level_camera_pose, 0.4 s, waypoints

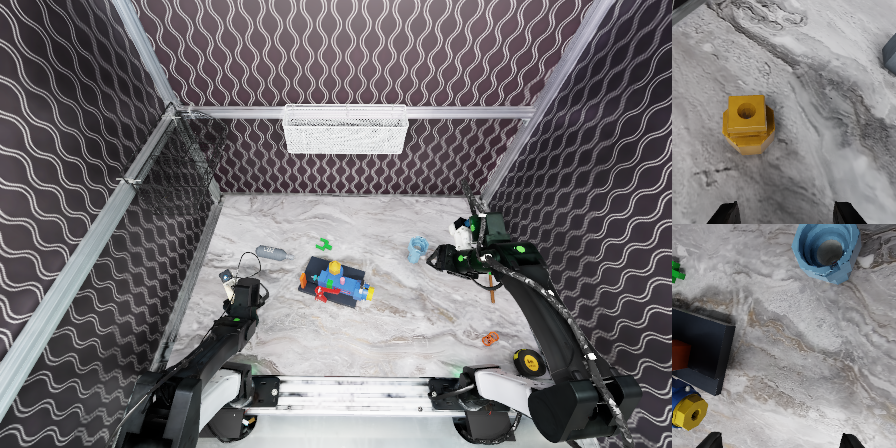R 279 670 385, -32 85 42, 92 38 -7, 55. L -299 831 369, -38 64 67, 82 -10 56, 47. Camera 890, 0 79 62, 100 0 0
R570668346468585542592538493055 L425708342462564567582490556047

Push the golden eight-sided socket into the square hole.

R570668346468585542592538493056 L420706344449551569579498561048
